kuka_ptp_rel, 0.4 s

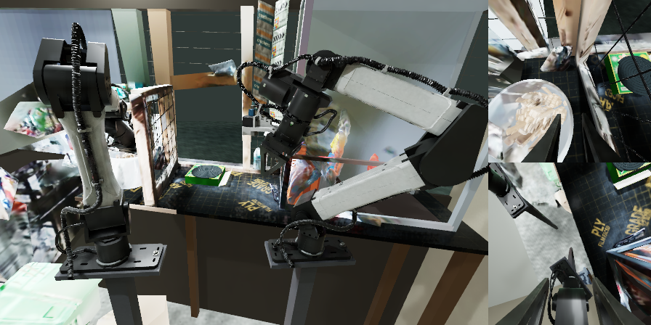R joints 55 42 61 -87 0 0, 70 -129 200, 21 30 -93, 82 -57 0, 60. L joints 17 86 56 -23 23 26, 384 276 127, 65 -21 -73, -30 -95 1, 30. Camera -415 -2 407, 92 -12 -37, -11 -99 5

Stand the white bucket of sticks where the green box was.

R: GRIP(60.0)
L: PTP_REL {A1 0.04, A2 0.18, A3 0.08, A4 -0.03, A5 -0.03, A6 0.07}
L: GRIP(30.5)
